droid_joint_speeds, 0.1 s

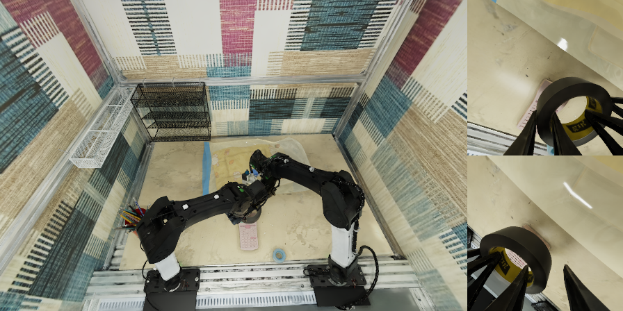R joints 37 113 89 -64 -18 -3, 271 -33 83, -18 27 -95, 62 -72 -32, 50. L joints -56 97 70 -55 -10 -89, 215 45 90, 22 -2 -98, 55 -82 14, 21. Camera -122 65 874, 64 0 -77, -3 -100 -2

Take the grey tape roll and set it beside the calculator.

[0.01, 0.03, 0.00, -0.01, 0.00, 0.06, 0.49, 0.00, 0.00, 0.00, 0.00, 0.00, 0.00, 0.83]
